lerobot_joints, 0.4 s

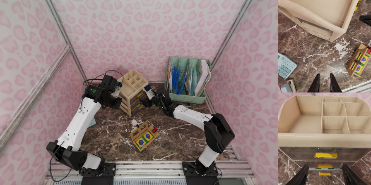R joints 37 100 67 11 -9 -5, 405 28 215, 64 68 -37, 73 -68 1, 65. L joints -20 83 96 -78 0 2, 298 195 282, 40 -15 -91, -38 -93 -1, 19. Camera -117 55 887, 64 1 -77, 0 -100 -1
{"right_j1.pos": 37.0, "right_j2.pos": 99.7, "right_j3.pos": 67.0, "right_j4.pos": 10.7, "right_j5.pos": -9.4, "right_j6.pos": -5.1, "right_grip.pos": 68, "left_j1.pos": -19.9, "left_j2.pos": 83.3, "left_j3.pos": 96.2, "left_j4.pos": -77.7, "left_j5.pos": 0.1, "left_j6.pos": 2.3, "left_grip.pos": 20}

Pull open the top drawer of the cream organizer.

{"right_j1.pos": 36.9, "right_j2.pos": 99.4, "right_j3.pos": 66.6, "right_j4.pos": 9.9, "right_j5.pos": -9.0, "right_j6.pos": -4.6, "right_grip.pos": 69, "left_j1.pos": -19.9, "left_j2.pos": 83.3, "left_j3.pos": 96.2, "left_j4.pos": -77.7, "left_j5.pos": 0.1, "left_j6.pos": 2.3, "left_grip.pos": 21}
